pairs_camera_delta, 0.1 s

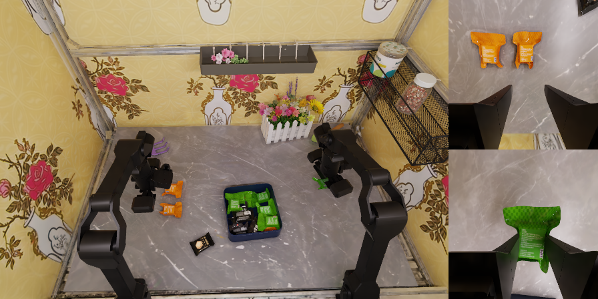R 369 119 941, 20 61 76, 31 70 -64, 31. L -243 154 876, 1 63 77, 3 77 -63, 44. Camera 898, -1 -63 -78

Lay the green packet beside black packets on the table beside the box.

R: position x=+30 y=+19 z=+39 rotation rx=+2.9 ry=+10.5 rz=+9.8 grip=-1 | L: position x=+0 y=+0 z=+0 rotation rx=+0.1 ry=+0.0 rz=+0.1 grip=-1
